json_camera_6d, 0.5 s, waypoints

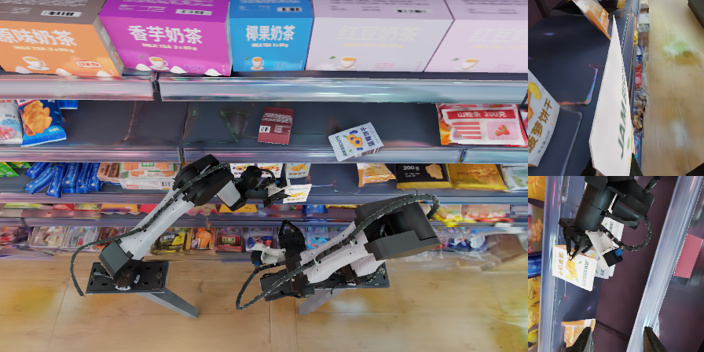R 65 148 863, -16 -58 80, -20 -77 -60, 38. L 87 65 1150, 90 7 42, 11 92 -38, 20. Camera 1111, 2 -49 -87
{"right": {"position": [0.065, 0.148, 0.863], "rotation": [-0.967, 0.255, -0.014, -0.196, -0.775, -0.601], "gripper": 0.038}, "left": {"position": [0.087, 0.065, 1.150], "rotation": [0.412, -0.393, -0.822, 0.107, 0.917, -0.385], "gripper": 0.020}}

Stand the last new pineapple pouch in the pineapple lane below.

{"right": {"position": [0.072, 0.113, 0.852], "rotation": [-0.808, -0.286, -0.516, 0.541, -0.706, -0.457], "gripper": 0.028}, "left": {"position": [0.092, 0.050, 1.149], "rotation": [0.386, -0.323, -0.864, 0.054, 0.943, -0.328], "gripper": 0.009}}
